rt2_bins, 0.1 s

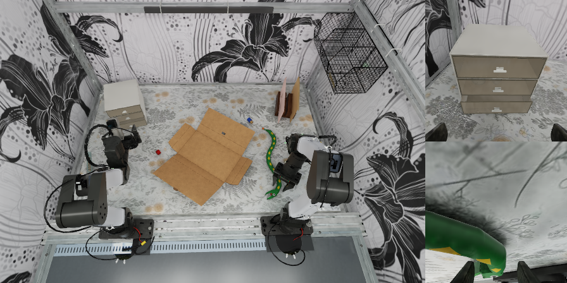R 153 -304 26, -35 22 -91, -57 -82 2, 43. L 379 350 133, 96 16 -24, 18 -98 7, 92. Camera -151 1 936, 50 -3 -87, -3 -100 2

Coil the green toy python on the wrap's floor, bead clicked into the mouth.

0 128 128 127 128 128 128 145 128 128 128 128 128 128 0
